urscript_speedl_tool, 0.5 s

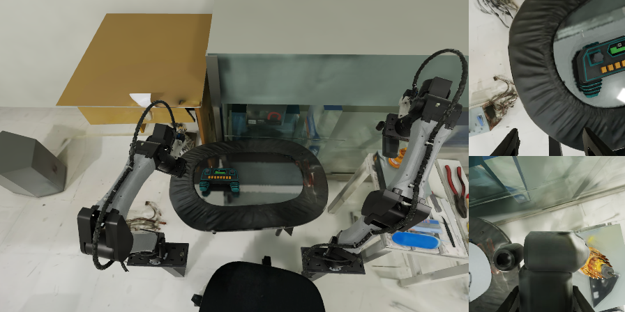R 488 656 497, 16 89 43, 95 -2 -31, 43. L -225 824 472, 11 94 32, 94 1 -33, 59. Camera 977, -1 84 54, 100 2 0

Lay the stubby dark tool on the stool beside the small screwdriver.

speedl(in_tool([-0.001, 0.273, -0.003, -0.12, 0.18, -0.26]), a=5) # right
rq_move(255) # right
speedl(in_tool([0.000, 0.000, 0.000, 0.00, 0.00, 0.00]), a=5) # left
rq_move(92) # left
